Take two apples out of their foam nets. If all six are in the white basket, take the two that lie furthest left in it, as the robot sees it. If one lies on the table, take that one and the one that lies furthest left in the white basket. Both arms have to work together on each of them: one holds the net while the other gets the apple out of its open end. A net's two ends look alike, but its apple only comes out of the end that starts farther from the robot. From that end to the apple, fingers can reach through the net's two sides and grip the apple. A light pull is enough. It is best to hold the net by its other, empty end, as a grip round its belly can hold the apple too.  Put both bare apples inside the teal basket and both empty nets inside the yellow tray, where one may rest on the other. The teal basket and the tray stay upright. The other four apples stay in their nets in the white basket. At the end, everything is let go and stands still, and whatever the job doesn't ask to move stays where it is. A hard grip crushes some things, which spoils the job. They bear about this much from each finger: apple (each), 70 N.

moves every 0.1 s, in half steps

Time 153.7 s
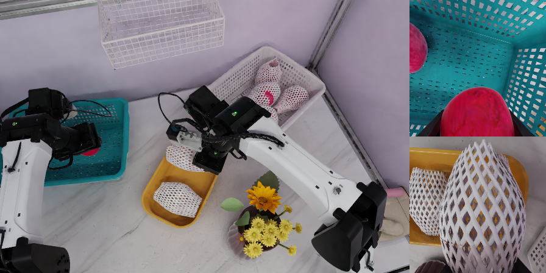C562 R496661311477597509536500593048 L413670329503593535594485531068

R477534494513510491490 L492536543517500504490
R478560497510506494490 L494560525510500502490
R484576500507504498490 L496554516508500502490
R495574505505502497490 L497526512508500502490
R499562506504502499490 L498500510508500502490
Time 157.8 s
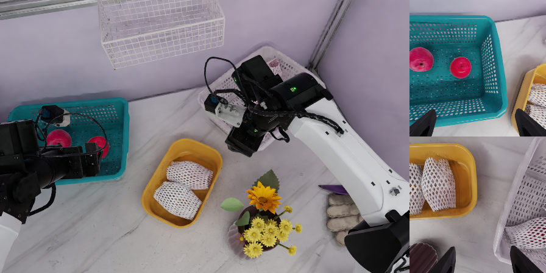C562 R516648321474595519547495588065 L423643310506578563600491501095

R500506502 L498506501
R500506502 L498504500
R500506502
R500506502
R500506502
R500506502
R500506502
R500506502
R500506502
R500506502
R500506502
R500504502
hold
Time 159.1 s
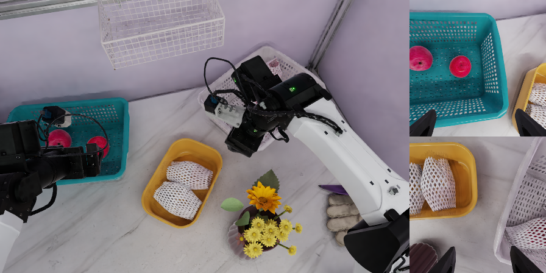C562 R516648321475595518547496588065 L423644310506578562600491501095

hold
hold
hold
hold
hold
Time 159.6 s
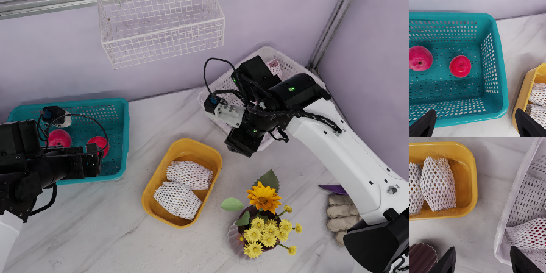C562 R516649322475595518547496588065 L423644310506578562600491501095

done
